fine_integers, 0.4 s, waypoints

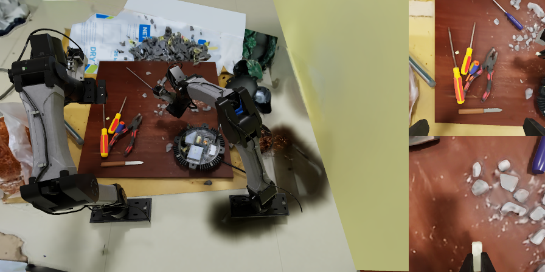R 391 68 61, 18 37 -91, 89 -46 -1, 8. L 275 292 321, 48 0 -88, 1 -100 1, 92. Camera -190 -28 888, 49 -3 -87, -4 -100 2
39084,6769,6114,-24549,-14855,-5131,820,27458,29176,32082,30382,220,7765,9200

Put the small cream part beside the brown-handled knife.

26717,17927,6020,-24621,-14514,-5558,372,27455,29168,32091,30378,215,7768,9200
